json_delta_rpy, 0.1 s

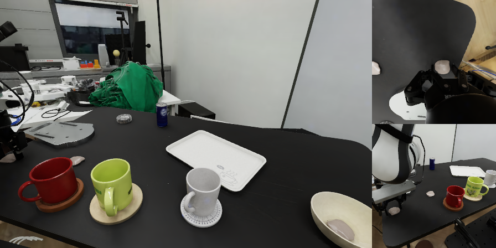R 410 412 8, 0 0 -100, -16 99 0, 62. Camera 33 -261 392, 89 17 -43, 20 -98 3

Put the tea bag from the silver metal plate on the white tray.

{"arm": {"position": {"x": 0.7, "y": 0.0, "z": 0.8}, "grip": 0.24}}
